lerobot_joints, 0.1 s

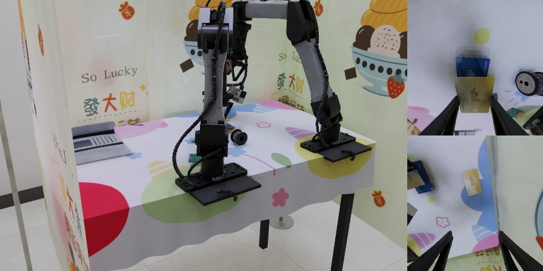R joints 13 116 114 -80 -4 -60, 401 -124 164, 11 10 -99, 95 -29 8, 75. L joints -37 108 79 -64 0 53, 269 30 58, -3 2 -100, -100 -1 3, 53. Camera -823 785 523, 78 -50 -37, -54 -84 0
{"right_j1.pos": 13.4, "right_j2.pos": 116.2, "right_j3.pos": 114.0, "right_j4.pos": -80.4, "right_j5.pos": -4.3, "right_j6.pos": -60.0, "right_grip.pos": 81, "left_j1.pos": -36.7, "left_j2.pos": 108.2, "left_j3.pos": 79.4, "left_j4.pos": -63.5, "left_j5.pos": -0.2, "left_j6.pos": 52.6, "left_grip.pos": 56}

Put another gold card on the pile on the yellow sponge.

{"right_j1.pos": 12.9, "right_j2.pos": 117.4, "right_j3.pos": 116.8, "right_j4.pos": -82.5, "right_j5.pos": -2.0, "right_j6.pos": -59.3, "right_grip.pos": 81, "left_j1.pos": -37.5, "left_j2.pos": 108.0, "left_j3.pos": 79.7, "left_j4.pos": -62.6, "left_j5.pos": 0.0, "left_j6.pos": 56.4, "left_grip.pos": 50}
